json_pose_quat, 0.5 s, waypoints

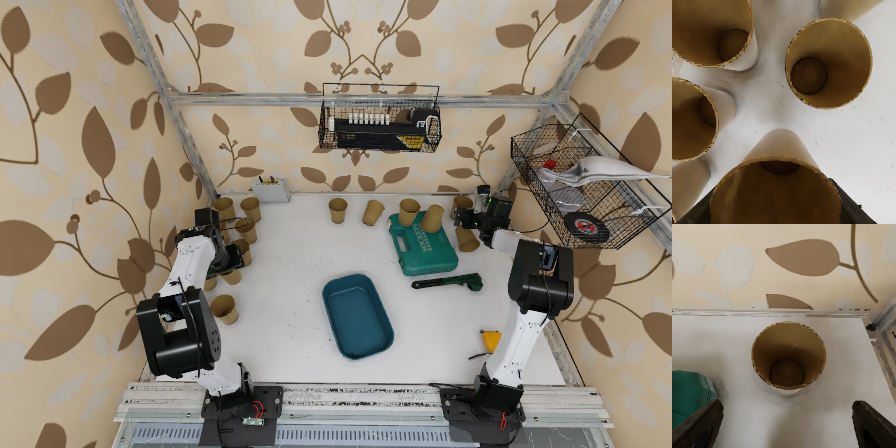R 578 -398 97, 86 0 -51, 0 -100 0, 93. L 327 395 117, 25 10 -96, 40 -92 1, 69. Camera -118 63 883, 63 1 -78, 1 -100 0
{"right": {"position": [0.578, -0.398, 0.097], "rotation": [0.001, -0.869, 0.003, -0.495], "gripper": 0.093}, "left": {"position": [0.327, 0.395, 0.117], "rotation": [0.023, -0.970, -0.201, -0.135], "gripper": 0.069}}

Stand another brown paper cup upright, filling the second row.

{"right": {"position": [0.581, -0.398, 0.098], "rotation": [-0.001, -0.866, 0.002, -0.500], "gripper": 0.094}, "left": {"position": [0.324, 0.394, 0.113], "rotation": [0.027, -0.971, -0.200, -0.127], "gripper": 0.058}}
